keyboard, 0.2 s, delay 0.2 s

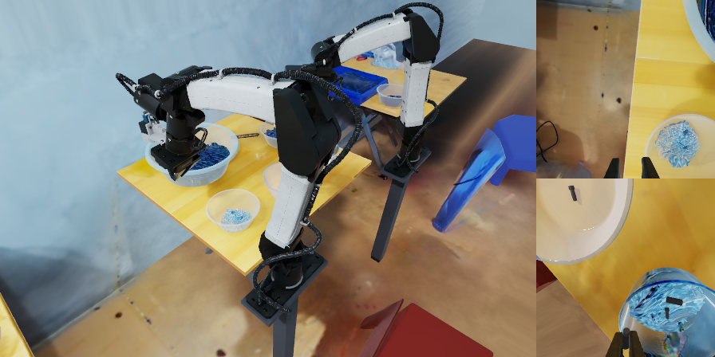R 138 553 886, -3 99 -13, -27 12 96, 5. L -209 484 626, -25 95 19, 60 0 80, 16. Camera 676, 0 62 78, 100 0 0

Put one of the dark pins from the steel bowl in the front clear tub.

R> a25 f30 s24 i2 q5 j2 x5 L> x1
